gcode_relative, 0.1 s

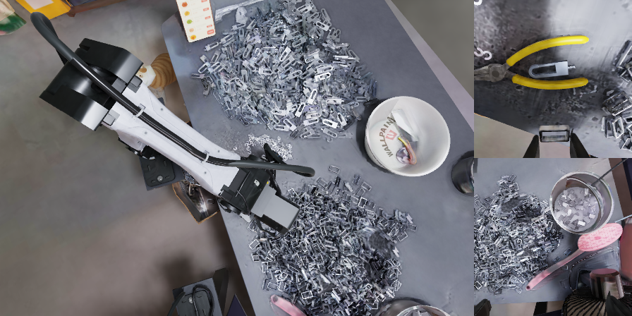R 279 -277 306, 44 1 -90, -1 -100 -2, 92. L 168 41 52, -1 1 -100, 51 -86 -1, 24. Camera 148 -6 750, 6 19 -98, 96 -30 0

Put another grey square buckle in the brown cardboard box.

T2 G91 G1 X-20.9 Y7.7 Z-1.5 A0.2 B0.2 C-4.1 S0.0
